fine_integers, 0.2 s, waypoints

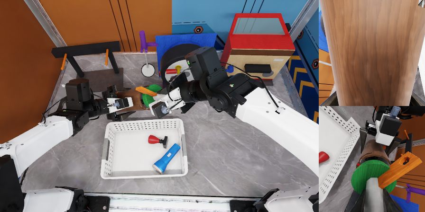R 309 18 244, 28 75 -60, 61 35 71, 26. L 351 144 148, 48 -76 -44, -80 -17 -57, 83. Camera -5 -11 720, 50 7 -86, 3 -100 -6
30864,1827,24364,-11057,-25456,-13761,2649,35106,14396,14799,16693,-19006,15603,8333

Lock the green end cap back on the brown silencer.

30882,1877,24595,-10998,-25438,-13846,0,35107,14387,14774,16696,-19004,15594,4264
